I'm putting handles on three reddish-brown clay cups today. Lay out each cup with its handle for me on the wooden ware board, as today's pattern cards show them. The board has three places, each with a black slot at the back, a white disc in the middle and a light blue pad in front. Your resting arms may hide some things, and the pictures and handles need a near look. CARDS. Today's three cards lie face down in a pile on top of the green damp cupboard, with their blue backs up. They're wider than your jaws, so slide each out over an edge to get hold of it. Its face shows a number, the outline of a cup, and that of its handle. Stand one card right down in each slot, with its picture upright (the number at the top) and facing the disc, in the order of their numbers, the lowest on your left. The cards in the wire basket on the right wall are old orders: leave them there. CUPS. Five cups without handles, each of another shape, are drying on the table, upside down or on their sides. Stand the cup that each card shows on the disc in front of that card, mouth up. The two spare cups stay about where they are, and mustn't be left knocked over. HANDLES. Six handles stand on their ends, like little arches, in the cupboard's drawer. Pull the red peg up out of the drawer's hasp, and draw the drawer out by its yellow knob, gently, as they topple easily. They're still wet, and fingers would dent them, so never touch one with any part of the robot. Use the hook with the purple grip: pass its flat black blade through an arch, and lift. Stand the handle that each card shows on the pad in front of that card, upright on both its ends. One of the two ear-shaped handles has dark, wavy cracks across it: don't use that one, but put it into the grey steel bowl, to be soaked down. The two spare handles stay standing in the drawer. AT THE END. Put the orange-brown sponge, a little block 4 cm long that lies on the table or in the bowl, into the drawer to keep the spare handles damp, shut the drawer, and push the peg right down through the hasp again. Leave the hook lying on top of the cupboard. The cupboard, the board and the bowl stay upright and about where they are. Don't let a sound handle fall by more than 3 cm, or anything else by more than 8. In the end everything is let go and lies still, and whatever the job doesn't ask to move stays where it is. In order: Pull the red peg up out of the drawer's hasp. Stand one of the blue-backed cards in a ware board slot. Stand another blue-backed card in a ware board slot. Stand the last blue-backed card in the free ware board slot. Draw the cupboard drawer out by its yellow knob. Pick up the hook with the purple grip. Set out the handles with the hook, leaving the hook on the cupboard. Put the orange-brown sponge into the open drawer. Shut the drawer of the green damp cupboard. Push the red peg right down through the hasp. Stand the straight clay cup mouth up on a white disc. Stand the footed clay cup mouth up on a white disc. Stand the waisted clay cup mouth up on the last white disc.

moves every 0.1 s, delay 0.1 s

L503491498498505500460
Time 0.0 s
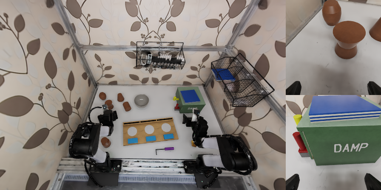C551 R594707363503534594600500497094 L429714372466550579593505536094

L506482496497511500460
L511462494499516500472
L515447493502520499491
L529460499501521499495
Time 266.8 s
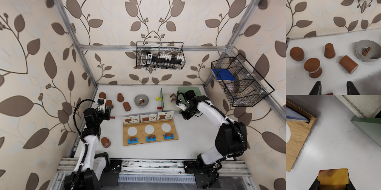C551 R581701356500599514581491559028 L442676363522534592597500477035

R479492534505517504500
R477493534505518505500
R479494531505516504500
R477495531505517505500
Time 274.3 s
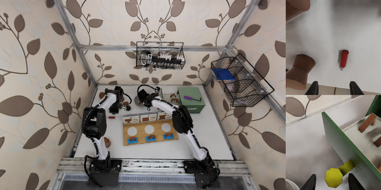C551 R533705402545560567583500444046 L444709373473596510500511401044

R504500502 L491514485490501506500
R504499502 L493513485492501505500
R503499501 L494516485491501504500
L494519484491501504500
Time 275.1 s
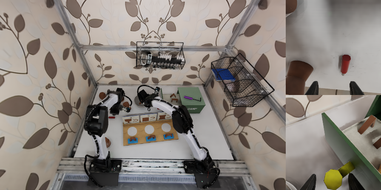C551 R533705402546558567583499444046 L443714373469595508498508400044

L495510483491500503500
L495510483491500503500
L495510483491500503500
L495510483491500503500
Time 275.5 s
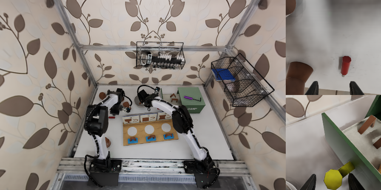C551 R533705402546558567583499444046 L443715373469595509498508400044

L496508483491500503500
L496505486493500503500
L497501491496500502500
L498500495
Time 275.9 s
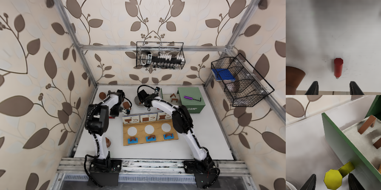C551 R533705402546558567583499444046 L442717370467594502498502400044

L500499498
hold
hold
hold
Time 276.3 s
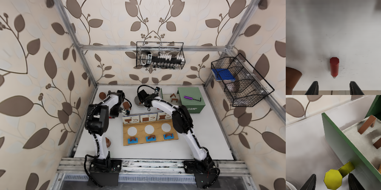C551 R533705402546558567583499444046 L441717369466594501498500400044

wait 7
R500499500500500500495
R500499500500500500495
R500499500500500500490
R500499500500500501490
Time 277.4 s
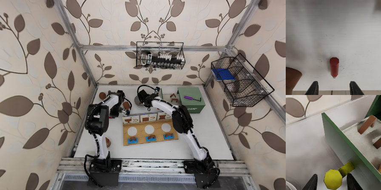C551 R533705402546558567583499444040 L441717369466594501498500400044

R500500500500500501490
R500500500500500500490
R499499500500500501490
R499499500501500501490
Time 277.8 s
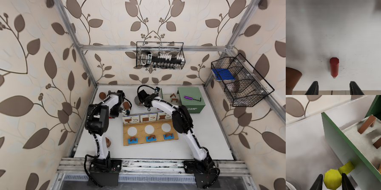C551 R533706402546558567583499444025 L441717369466594501498500400044

R499499500501500501490
R499499500501500501495
R500499500501500501495
R504490502502500503495 L494506503
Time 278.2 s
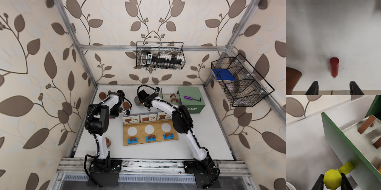C551 R533706402546558567583499444023 L441717369466594501498500400044

R508480503504499505505 L488512504501498500500
R514481503503499504500 L488517503
R520481503503499504500 L487522499
R524481504503499504500 L489526496
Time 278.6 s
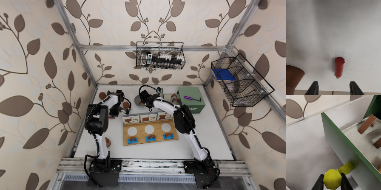C551 R536706402546558568583500444023 L440718370467594503499503400044

R527481504503499504500 L492527496
R528481504503498503500 L493524496
R528481504504498503500 L494522495498502500500
R529481504504498503500 L495517495498502500500
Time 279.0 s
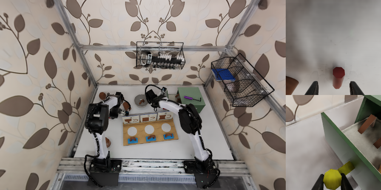C551 R547706402545558568583500444023 L439724370467594503500503400044

R528481504504498503500 L496513496497502500500
R528481505504498503500 L496510497
R528481505504499503500 L496509496497501500500
R526482505504499502500 L496508496
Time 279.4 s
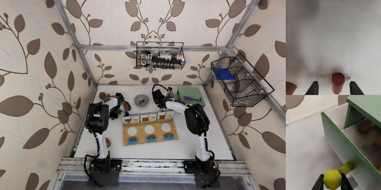C551 R557706402545558568583500445023 L438726370467594503499503400044

R524482504504499502500 L496508496
R516482504504499502500 L497508496
R513485504503499502500 L498506496
R510488504503499501500 L500503497
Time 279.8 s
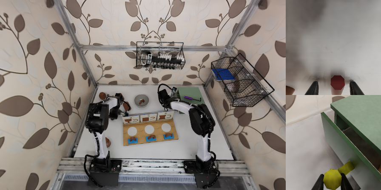C551 R565706402545558568583500445023 L437727369466594502498501400044

R510490504
R510492503502499501500
R508493503
R508495503501500501500
